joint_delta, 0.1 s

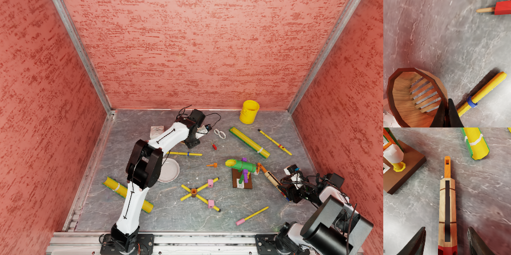R joints -45 73 29 -33 -45 -71, 227 -367 57, 60 38 -70, 52 -85 -1, 49. L joints -32 128 108 -50 -9 31, 453 60 73, 37 -3 -93, -82 -48 -31, 5. Camera -116 61 883, 63 -1 -77, 0 -100 1

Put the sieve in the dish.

R500500500500500500499 L473410402495453386495
